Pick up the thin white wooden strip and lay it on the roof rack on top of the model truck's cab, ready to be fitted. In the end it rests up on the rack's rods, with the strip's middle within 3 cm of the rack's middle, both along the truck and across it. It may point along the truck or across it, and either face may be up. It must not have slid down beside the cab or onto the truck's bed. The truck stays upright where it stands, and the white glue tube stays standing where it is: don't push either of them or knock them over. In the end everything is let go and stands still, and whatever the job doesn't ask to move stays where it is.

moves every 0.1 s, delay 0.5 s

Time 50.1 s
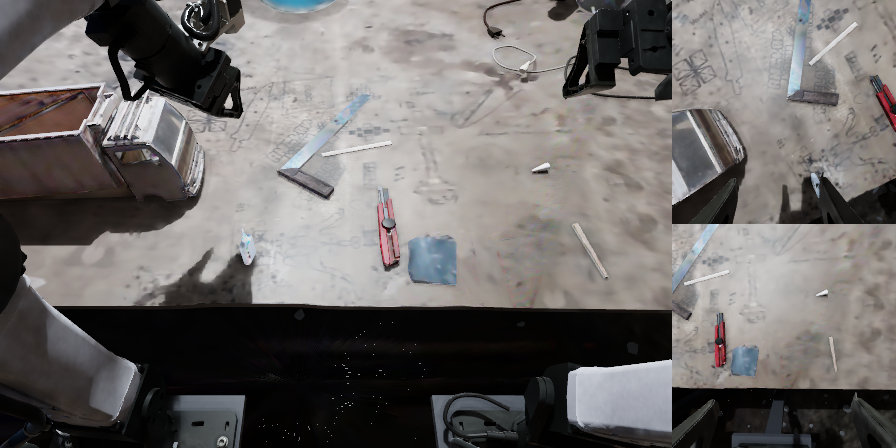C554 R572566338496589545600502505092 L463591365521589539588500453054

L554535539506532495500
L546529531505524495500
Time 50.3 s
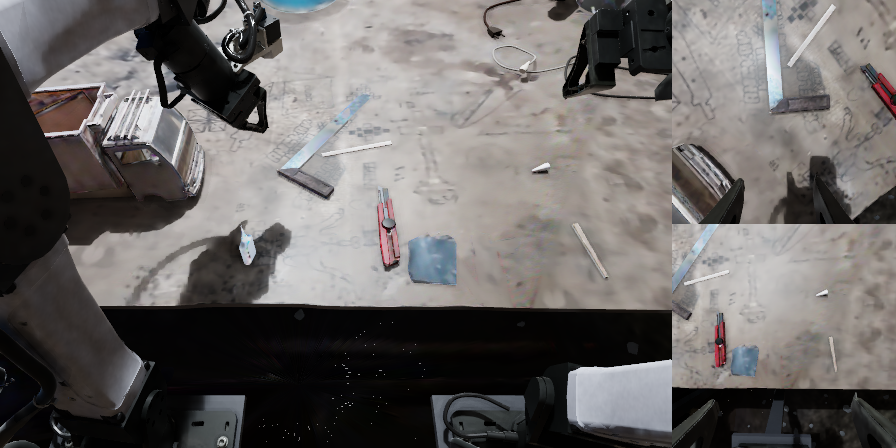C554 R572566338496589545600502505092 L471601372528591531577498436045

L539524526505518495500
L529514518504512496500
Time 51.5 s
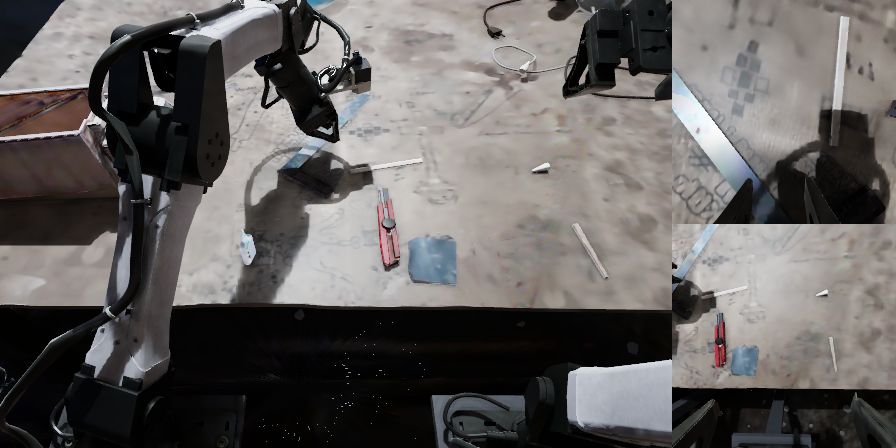C554 R572566338496589545600502505092 L499627396544589514533499406035

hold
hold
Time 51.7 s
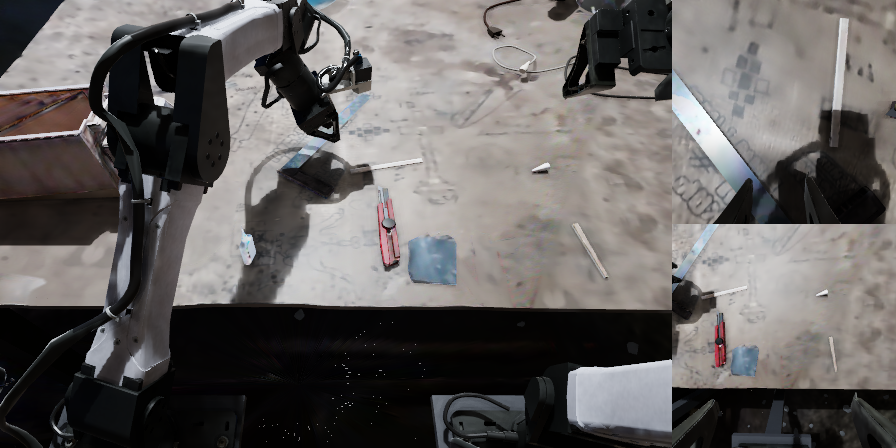C554 R572566338496589545600502505092 L499626397544589515533499405035

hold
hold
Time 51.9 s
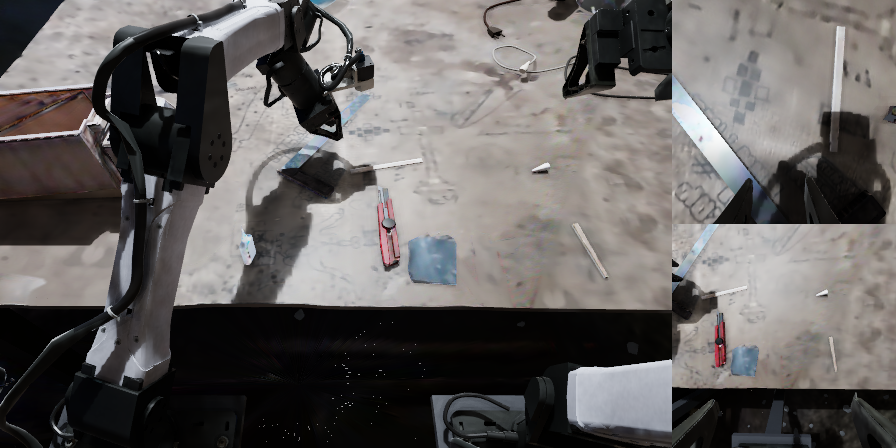C554 R572566338496589545600502505092 L500626397546588514531499405035

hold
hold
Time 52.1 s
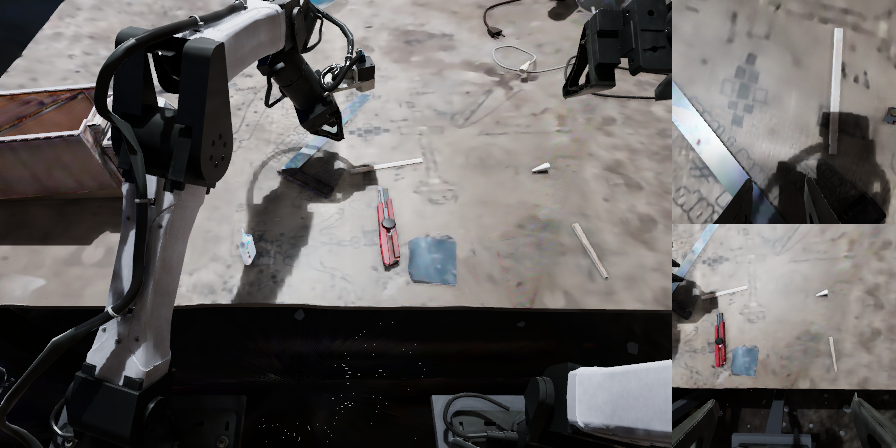C554 R572566338496589545600502505092 L501626397546587514531499405035

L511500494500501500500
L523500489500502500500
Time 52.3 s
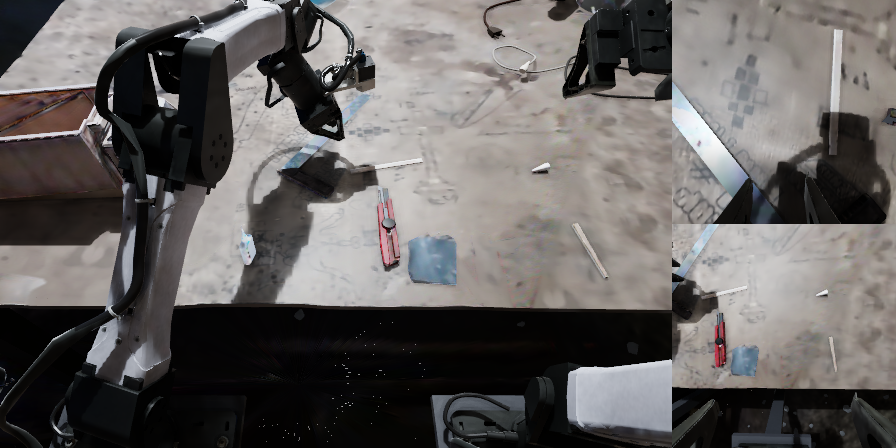C554 R572566338496589545600502505092 L501626397547587514530499405035

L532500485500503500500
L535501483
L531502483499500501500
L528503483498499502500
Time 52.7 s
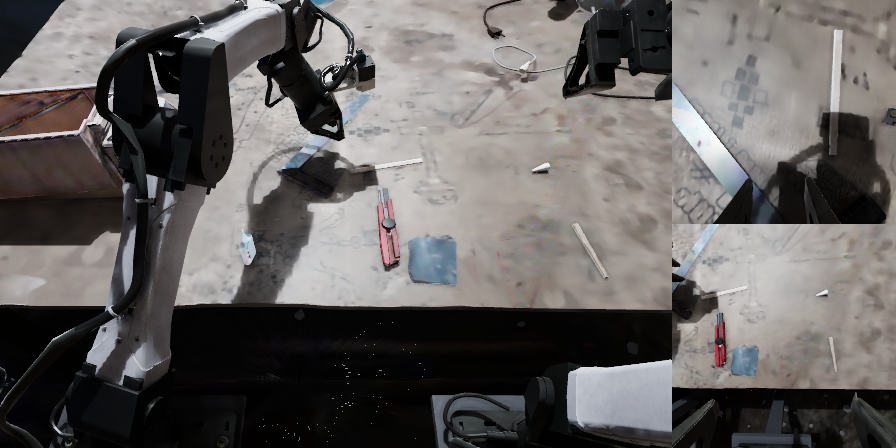C554 R572566338496589545600502505092 L501626397547587514530499405035

L523510486499499502500
L518517490
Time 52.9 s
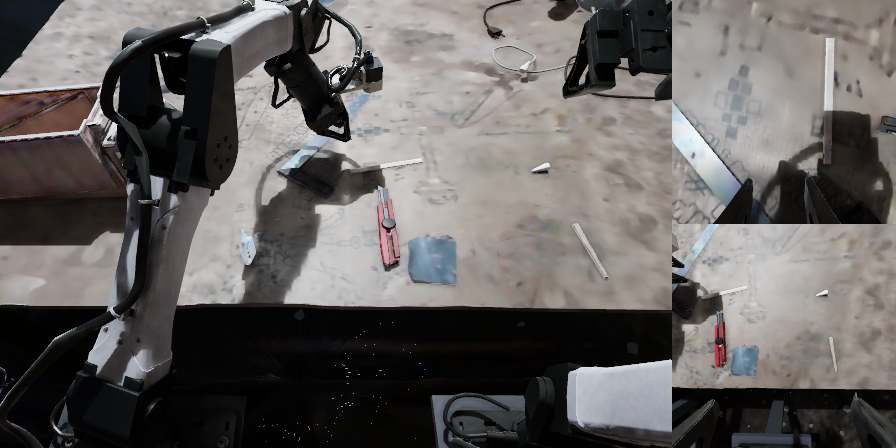C554 R572566338496589545600502505092 L506626396547587513527500404035

L511522491499497503500
L506522492498497503500
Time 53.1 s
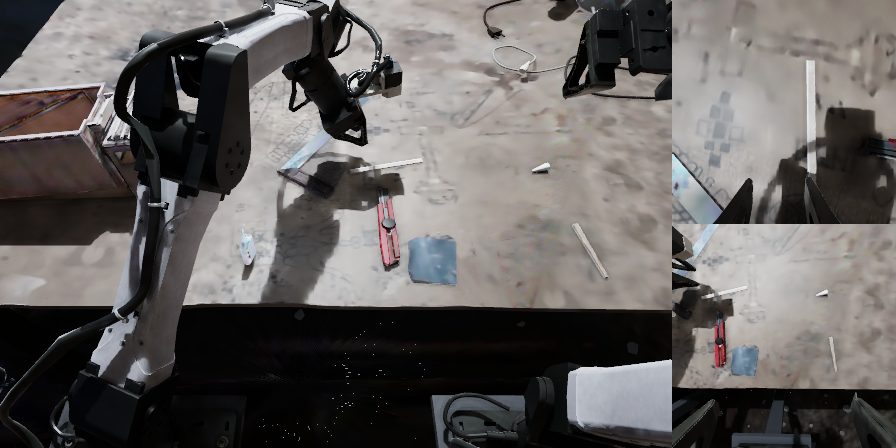C554 R572566338496589545600502505092 L515626392549587511523500403035

L500522495498496503500
L496523497497496503500
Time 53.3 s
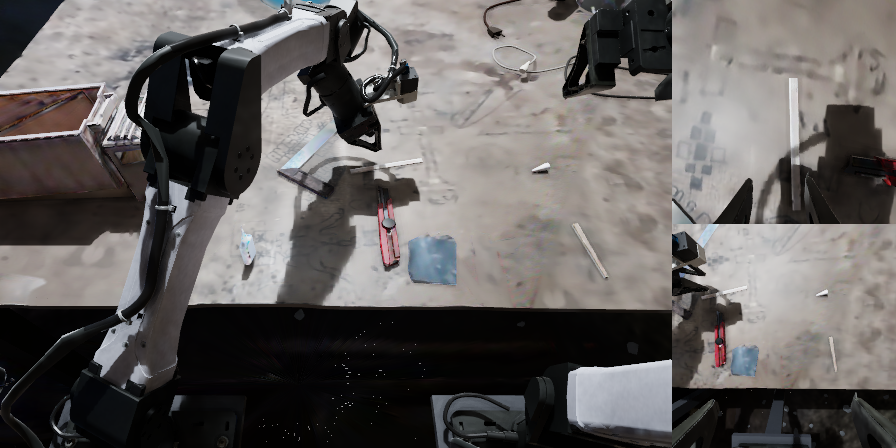C554 R572566338496589545600502505092 L519626390549586511521500402035

L493524497497496504500
L493522498498496504500
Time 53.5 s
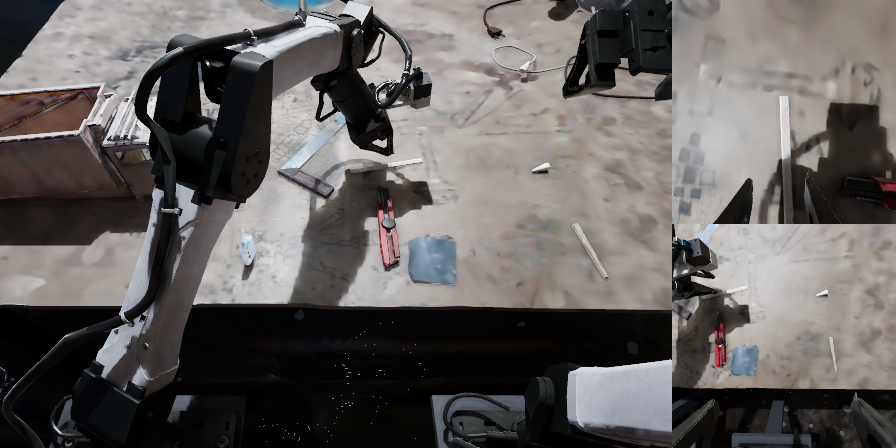C554 R572566338496589545600502505092 L524628389550586511520501402035

L492519498498497503500
L493519498498497503500
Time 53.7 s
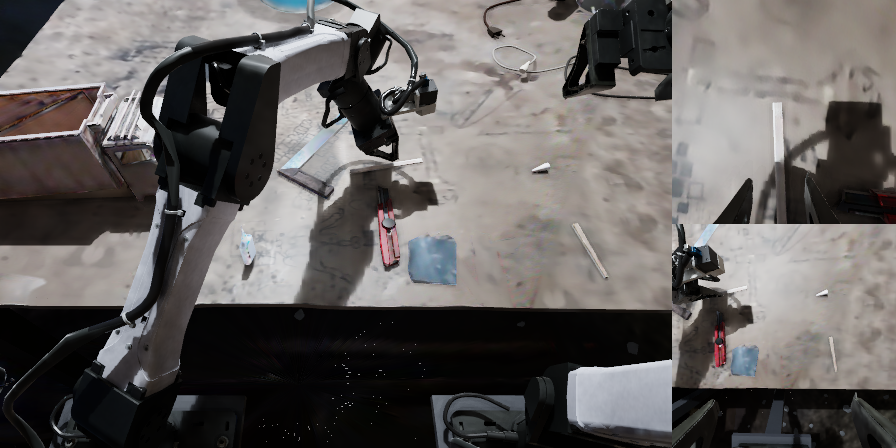C554 R572566338496589545600502505092 L526630388550586511520501402035

L493520498498497503500
L493521497497497503500
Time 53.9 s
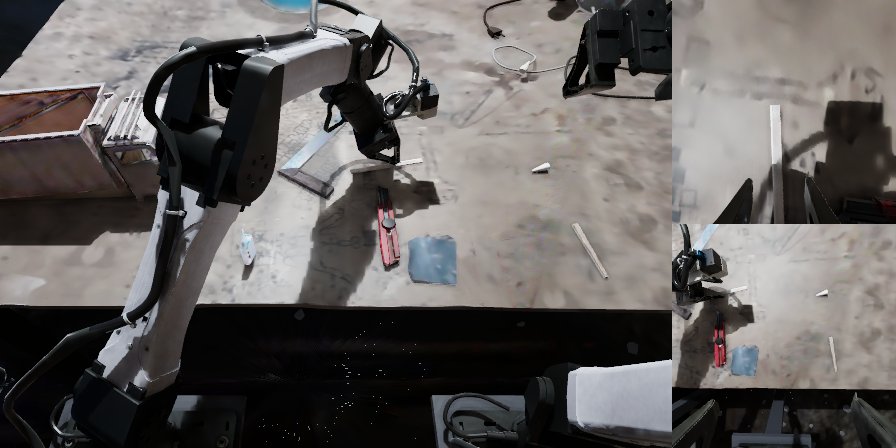C554 R572566338496589545600502505092 L527632388550586511520501402035

L492518497497497503500
L493514497498497503500
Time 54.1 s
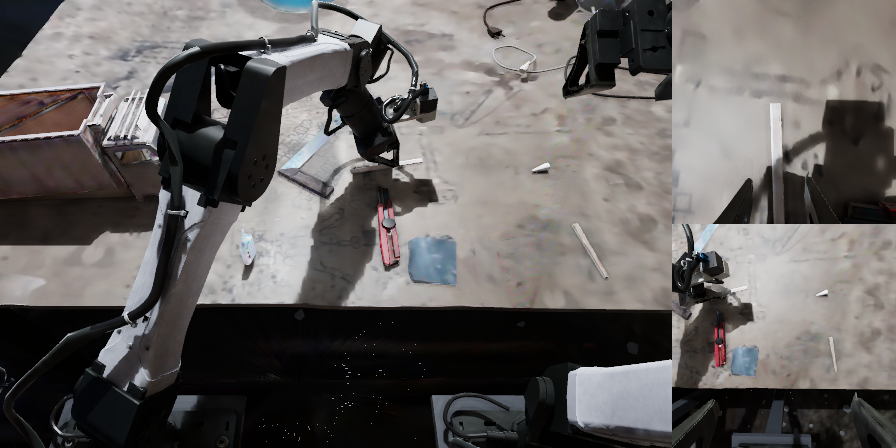C554 R572566338496589545600502505092 L527633388550586511520501402035

L493511498498497503500
L493510498498497503500
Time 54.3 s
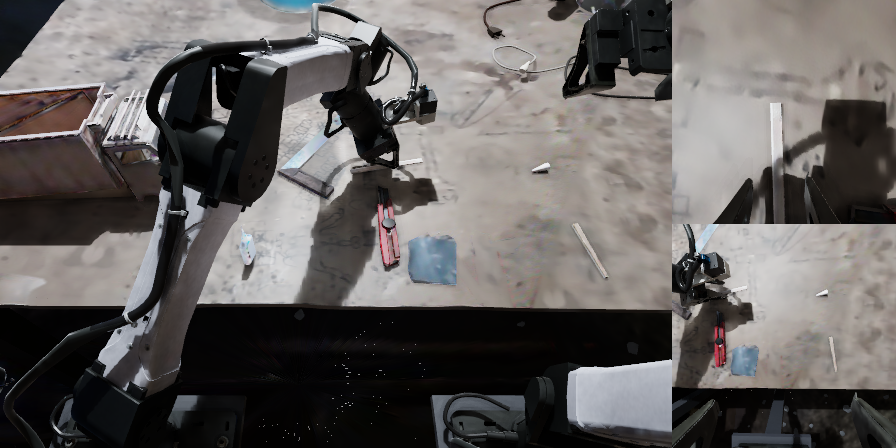C554 R572566338496589545600502505092 L527634388550586511520501402035

L493510498498497503500
L493510498498497503500
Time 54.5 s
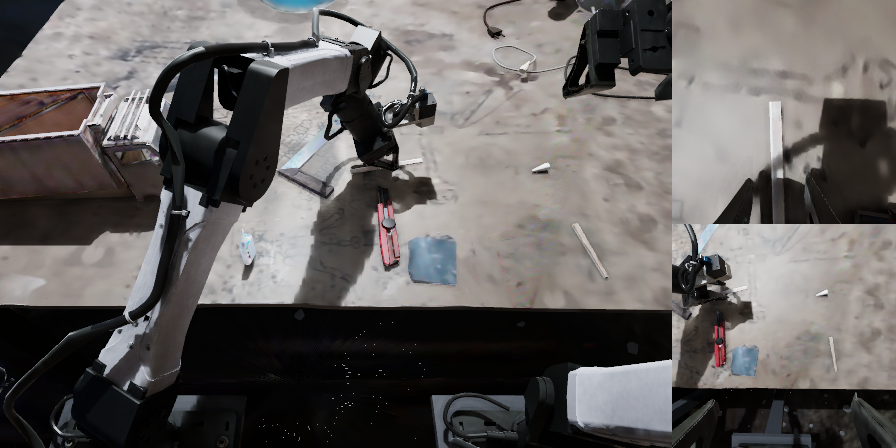C554 R572566338496589545600502505092 L527636388550586511520501402035

L494509498498497503500
L495506499
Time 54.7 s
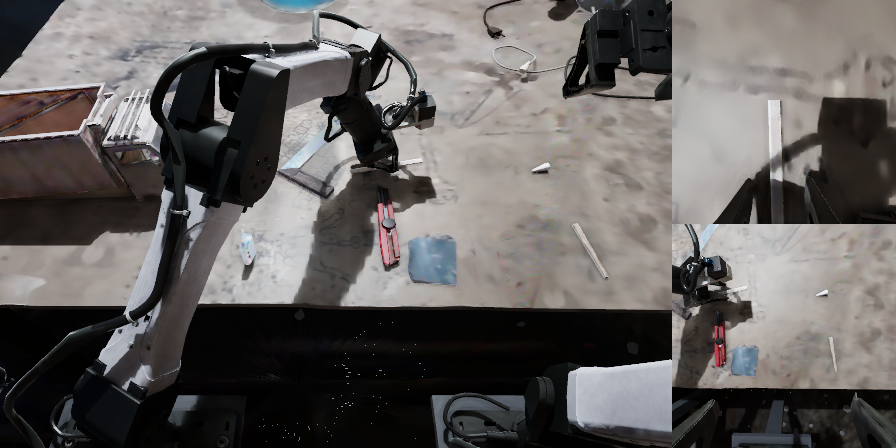C554 R572566338496589545600502505092 L527637388550586511520501402035

L495506499
L495506499
L495505499
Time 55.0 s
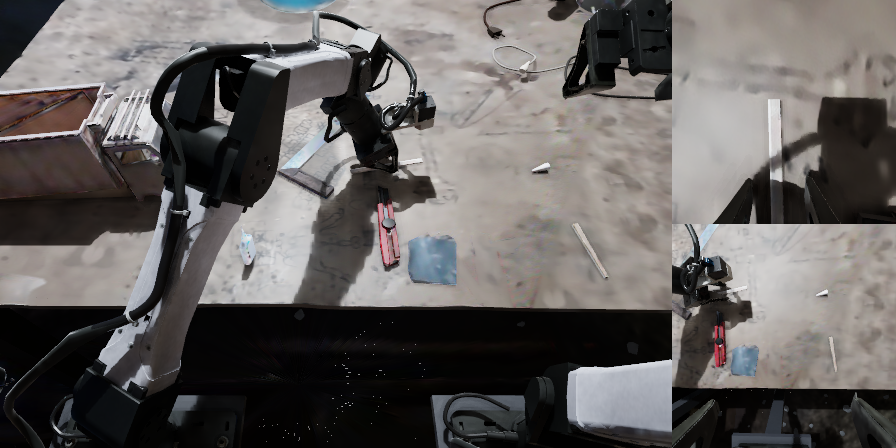C554 R572566338496589545600502505092 L526637388549586511521500402035

L496505498
L496505498
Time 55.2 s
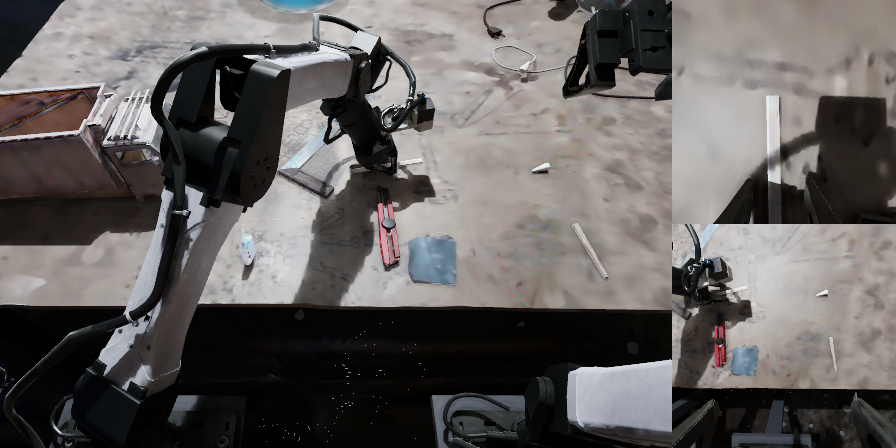C554 R572566338496589545600502505092 L526638388549587510522500402035

L496505498
L496505498
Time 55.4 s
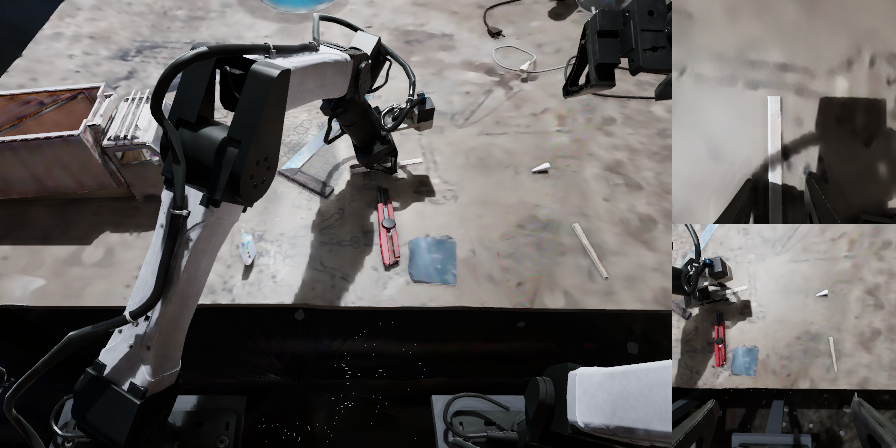C554 R572566338496589545600502505092 L526638388549587511522500402035

L496505498
L496505498
L496505498
L496505498499500501493
L497505498499500501493
L497505497498500501486
L498504496498500501486
L498504496498500501487
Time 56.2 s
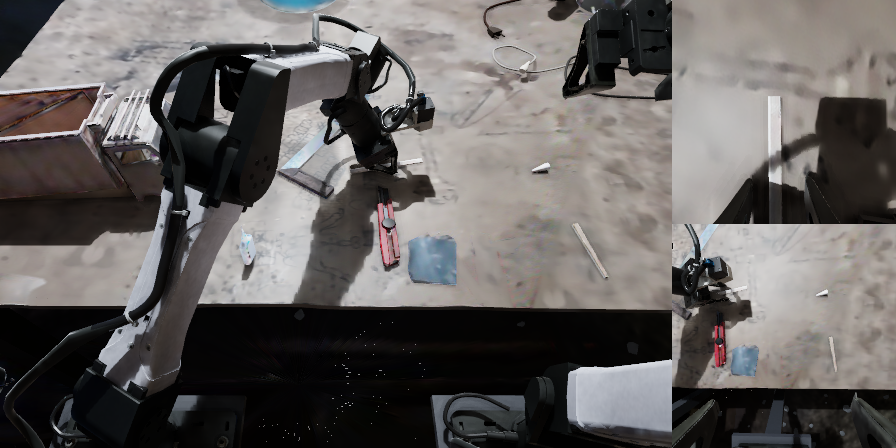C554 R572566338496589545600502505092 L526638388549586511522500402035

L498504496498500501490
L499504496498500501492
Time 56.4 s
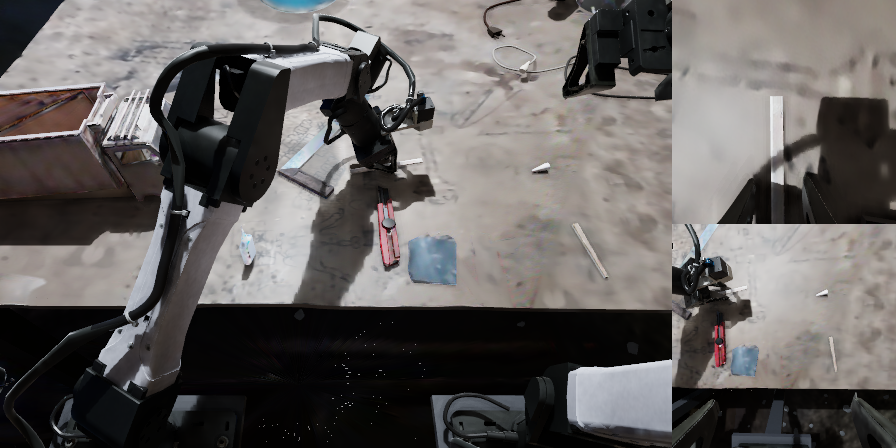C554 R572566338496589545600502505092 L526638388549587512522501403030

L499504496498500501494
L499504496498500501495
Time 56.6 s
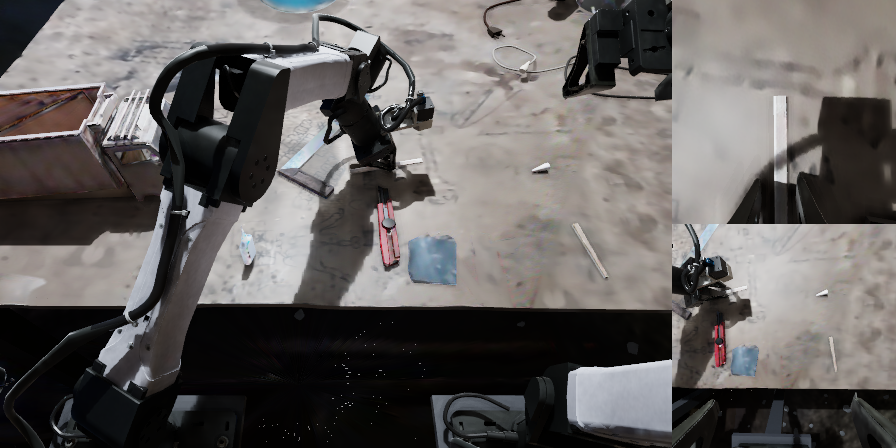C554 R572566338496589545600502505092 L526638389548587513523502403020

L499504496498500501495
L499495496
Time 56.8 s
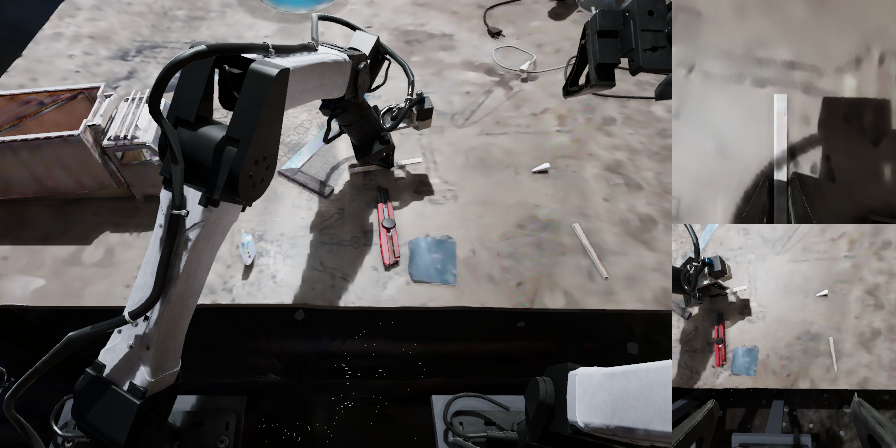C554 R572566338496589545600502505092 L525638389548587513523502403010

L499486496
L493468497
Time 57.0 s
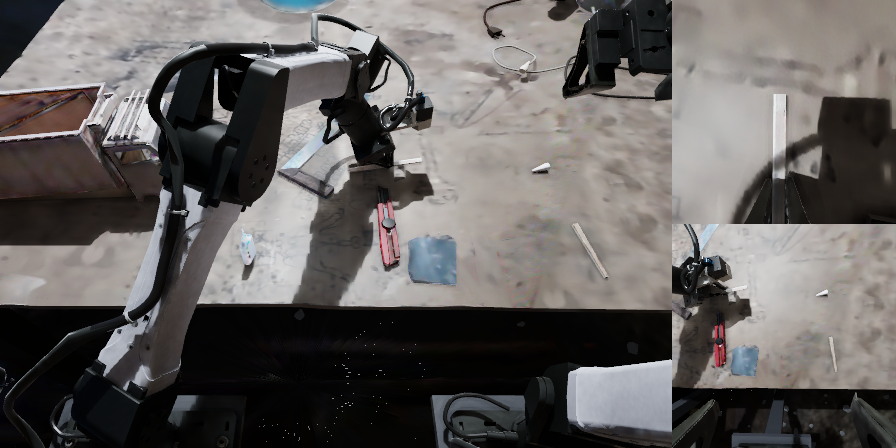C554 R572566338496589545600502505092 L525638389548587513523502403008

L488451500
L476434504506495498493
L466417512511490495493
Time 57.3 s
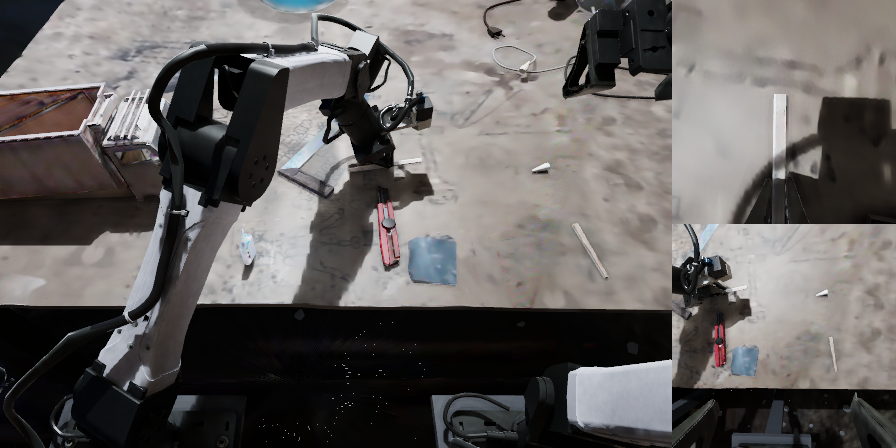C554 R572566338496589545600502505092 L525638389548587513523501403008

L454406514514483494493
L449404512514479494493
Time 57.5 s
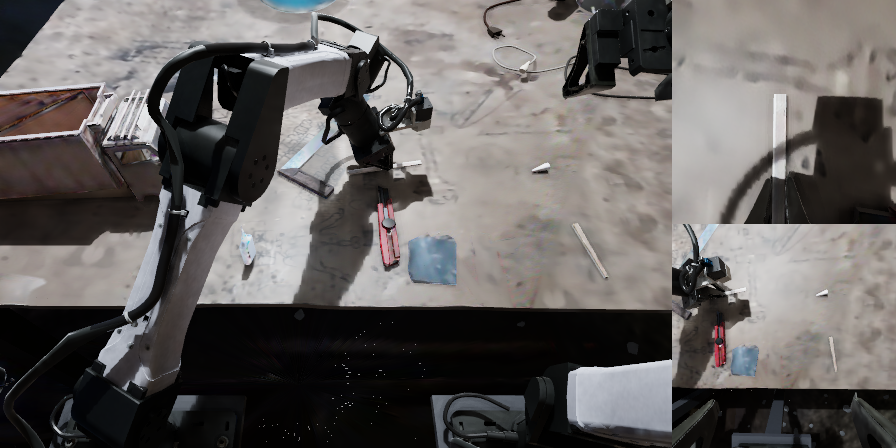C554 R572566338496589545600502505092 L524638385546588507524495403008

L446412507512475494492
L445421505511473495492
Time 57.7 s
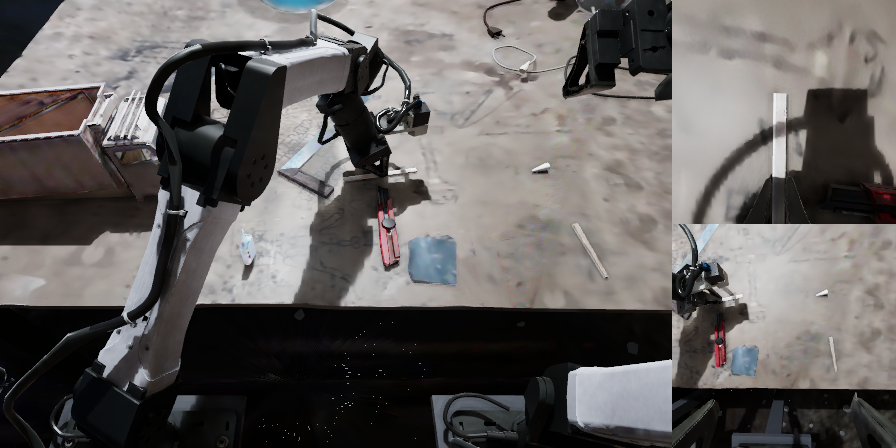C554 R572566338496589545600502505092 L520637381541591501525489404008

L443427503510471496492
L441428503510470496492
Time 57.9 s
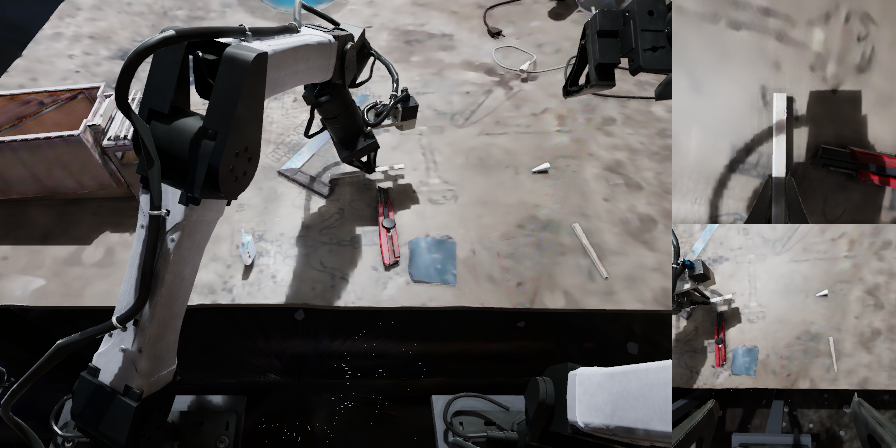C554 R572566338496589545600502505092 L513631380541591504531491405008

L437432501510469496492
L434436500510468497492
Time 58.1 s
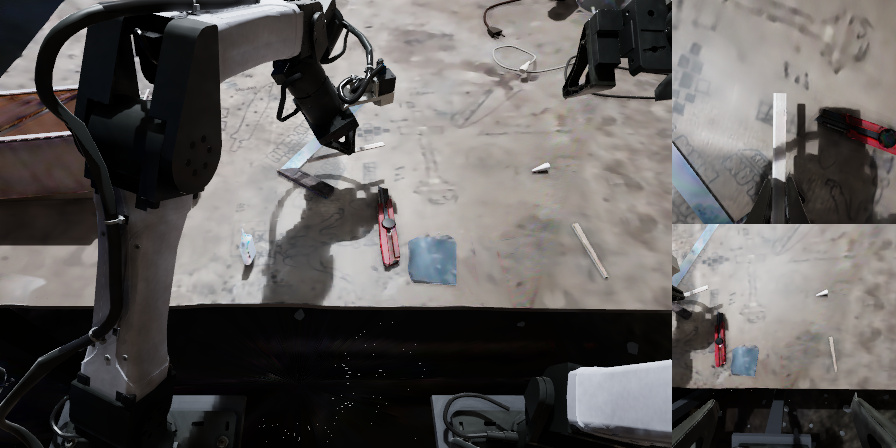C554 R572566338496589545600502505092 L504619380540591512542494409008

L431445499510469498492
L430451498510470498492
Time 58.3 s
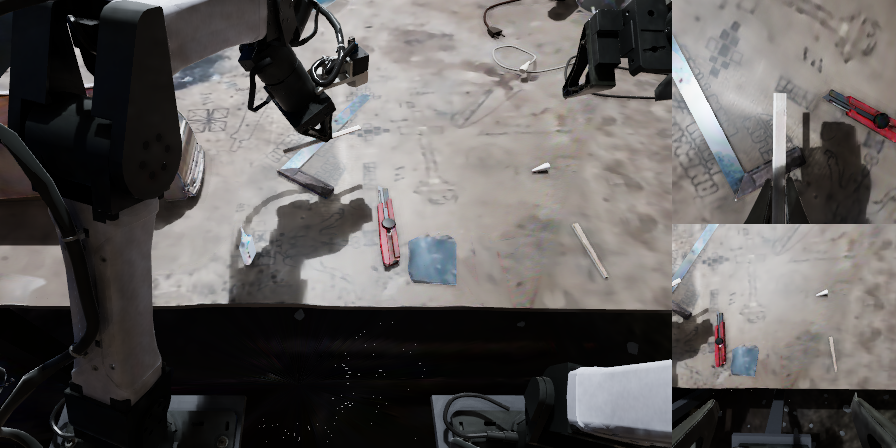C554 R572566338496589545600502505092 L491610378536591520558495419008

L428460496510472498492
L427465495510474499492
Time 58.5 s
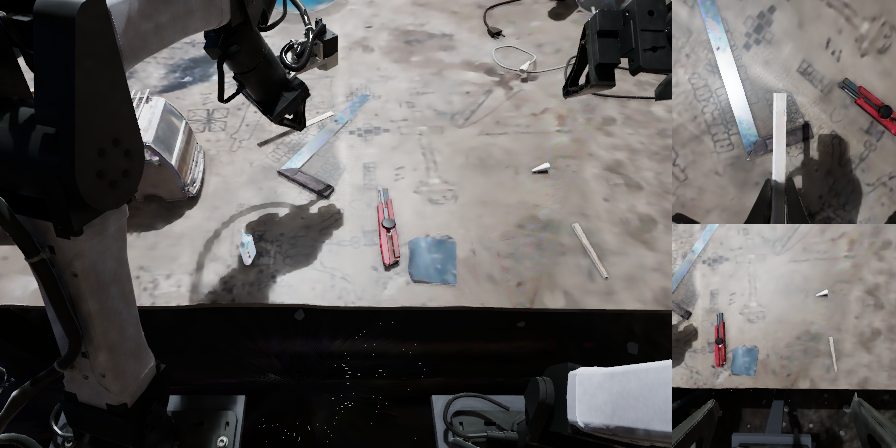C554 R572566338496589545600502505092 L483605377532591525568496426008

L431470496511479499492
L435472497511483500492
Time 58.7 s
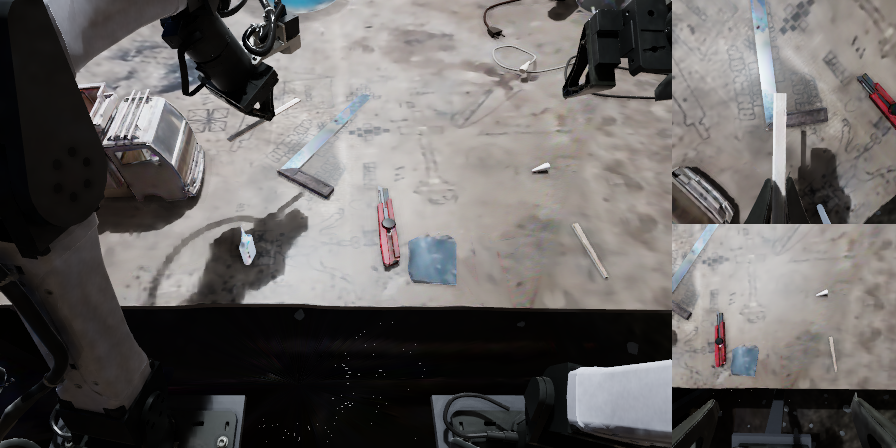C554 R572566338496589545600502505092 L468598375525591532582497443008

L447472499512490500492
L456471502512495501492
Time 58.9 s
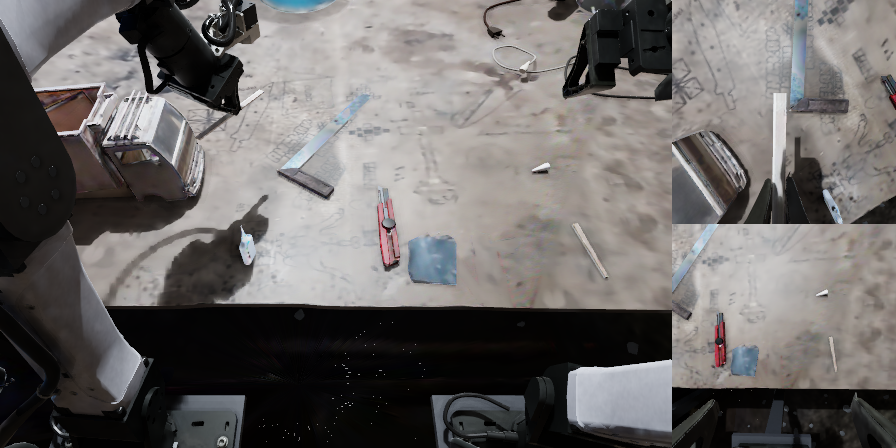C554 R572566338496589545600502505092 L459597373521591535589497454008

L471469505513501501492
L482469507513504501492
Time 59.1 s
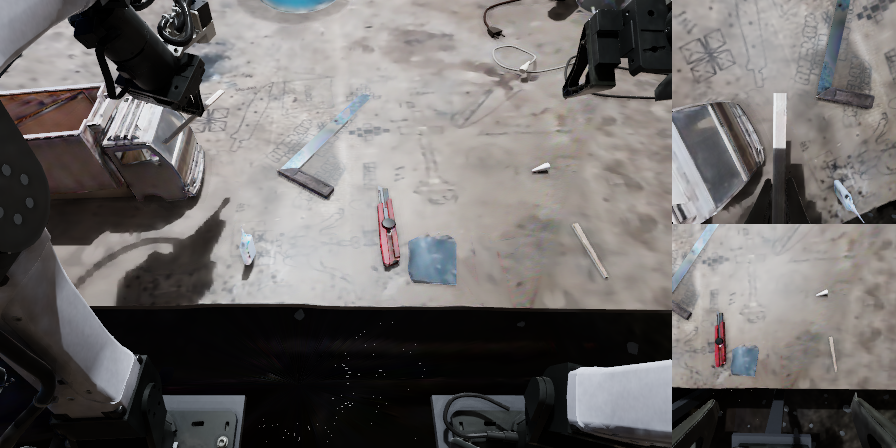C554 R572566338496589545600502505092 L446596370515592537595497468008

L493469509513505501492
L499469510512505501492
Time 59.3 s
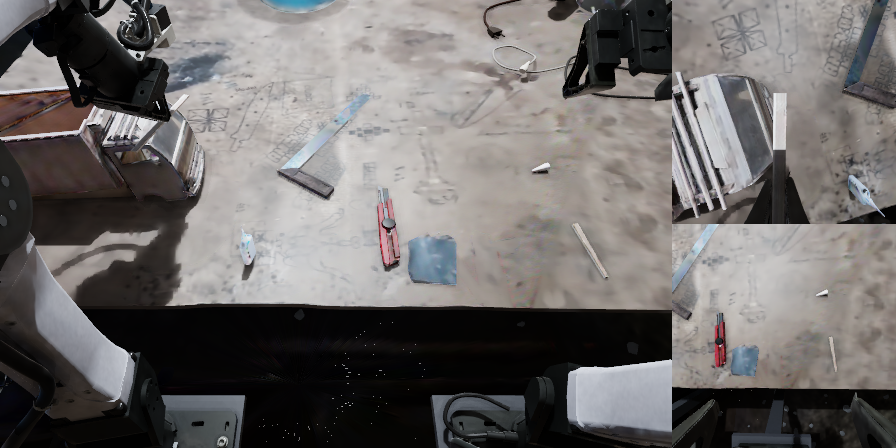C554 R572566338496589545600502505092 L435597368511592537598497479008

L502469511512505501492
L502469511512505501492
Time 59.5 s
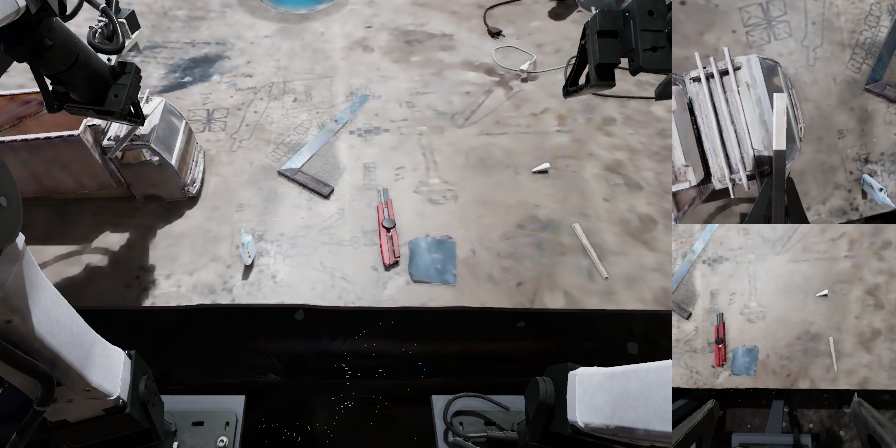C554 R572566338496589545600502505092 L427597366508592537599497485008

L502469511512504500492
L502469511512504500492
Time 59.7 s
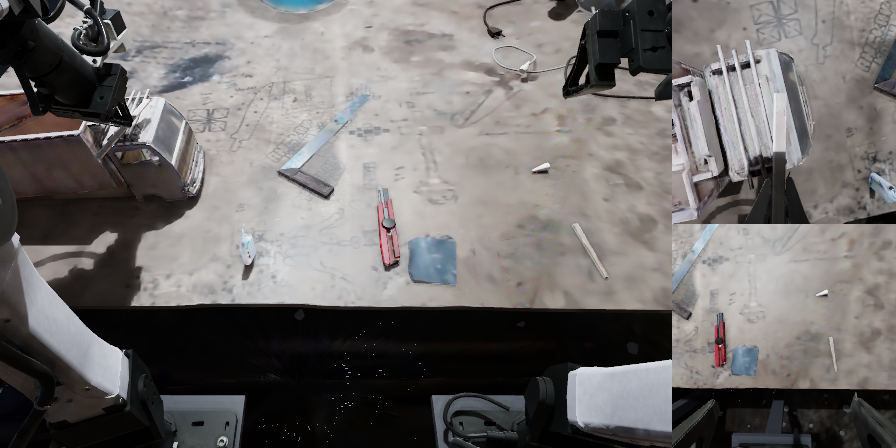C554 R572566338496589545600502505092 L424597366508592538599498485008

L500470510511503501492
L499474509510502501493
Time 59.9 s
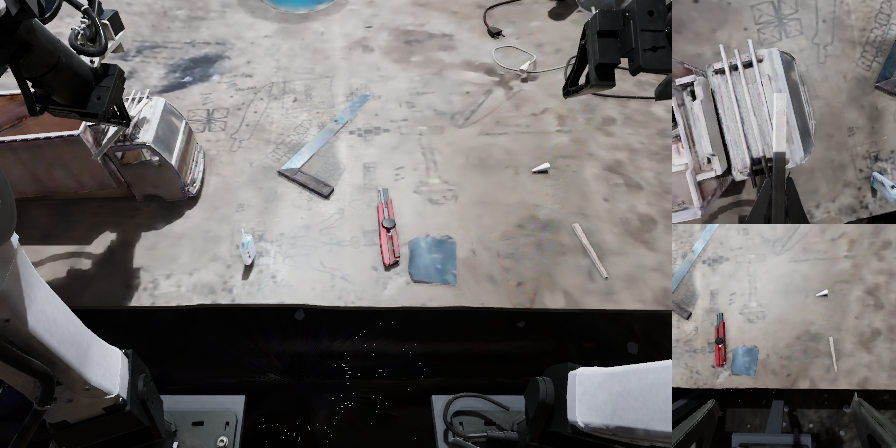C554 R572566338496589545600502505092 L424597365508592538599498485008

L499483506507501501493
L499493503
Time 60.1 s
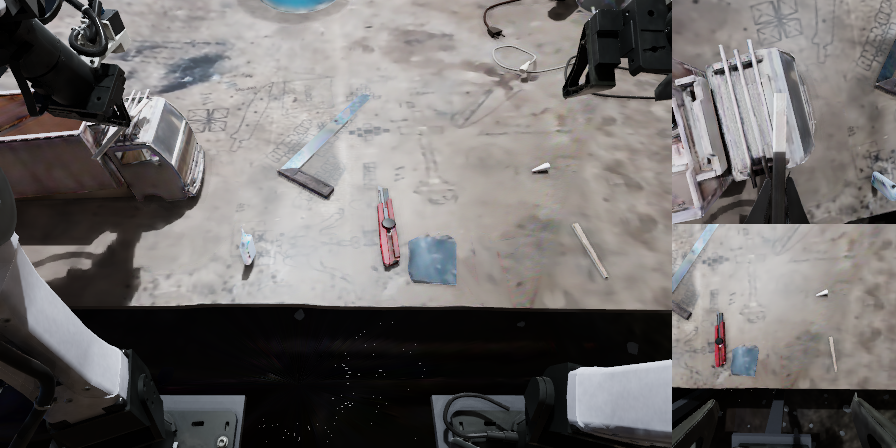C554 R572566338496589545600502505092 L424597366508592538599498484008

hold
hold
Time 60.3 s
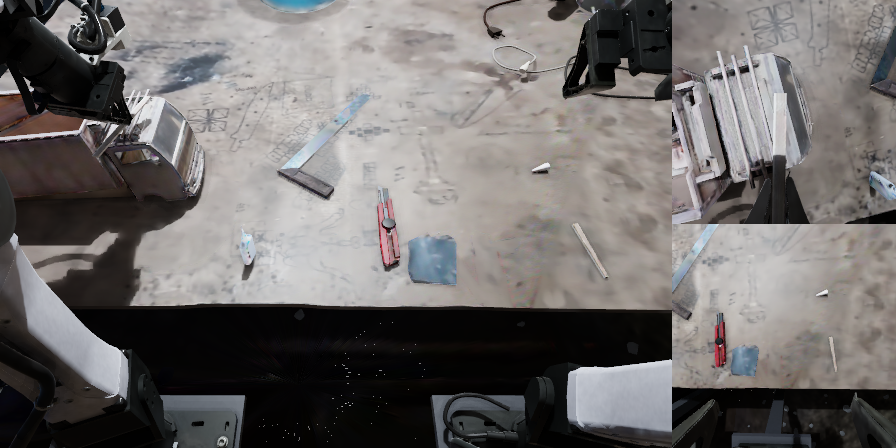C554 R572566338496589545600502505092 L424595366510591541598497482008

hold
hold
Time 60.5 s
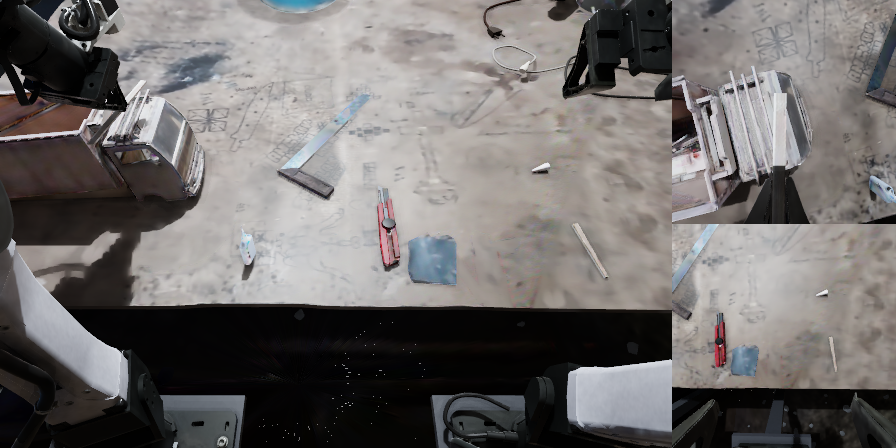C554 R572566338496589545600502505092 L424591368509588546598499481008

hold
hold
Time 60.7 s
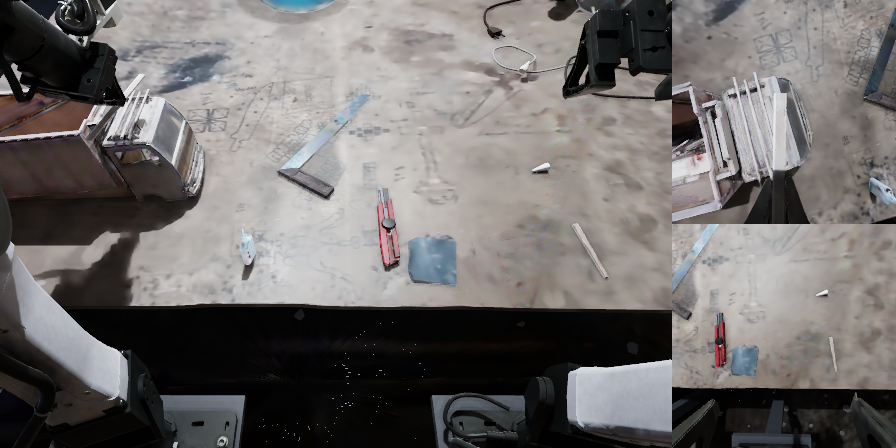C554 R572566338496589545600502505092 L424589368510588547598500481008

L499502500
hold
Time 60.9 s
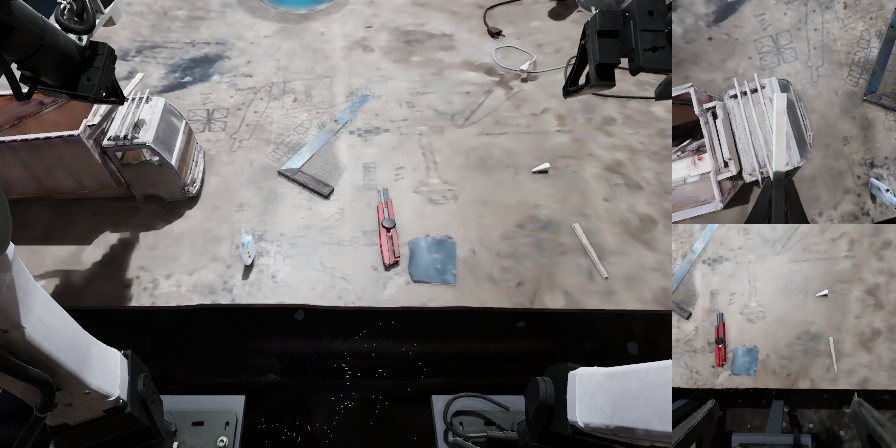C554 R572566338496589545600502505092 L424589368509587548598500481008

L500502500
L500502500
L497505512
L495508524
L496509521
L497516518
L498516516
L498516518
L499517515
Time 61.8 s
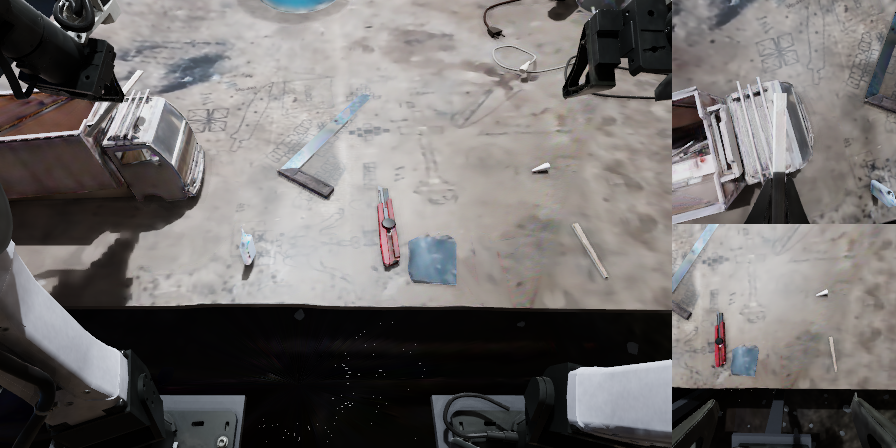C554 R572566338496589545600502505092 L423589370509587549598501481008

L500513511
L501512506
